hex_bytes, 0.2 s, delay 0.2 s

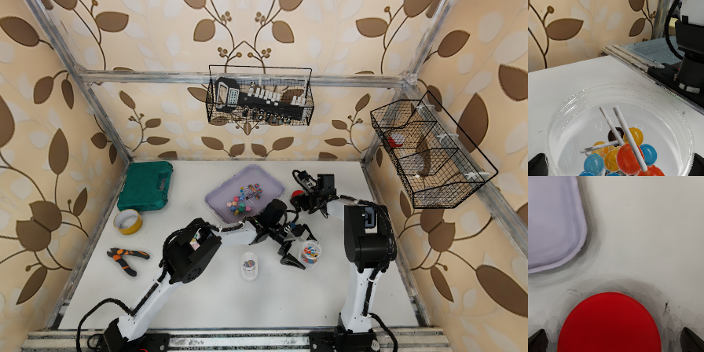R 176 824 579, -37 70 61, 86 0 51, 92. L 169 774 309, 82 17 -55, -56 -2 -83, 96. Camera 850, 2 77 64, 100 -2 0

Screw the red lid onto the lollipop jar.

7FD80080480080080076D8008008008008008006AE
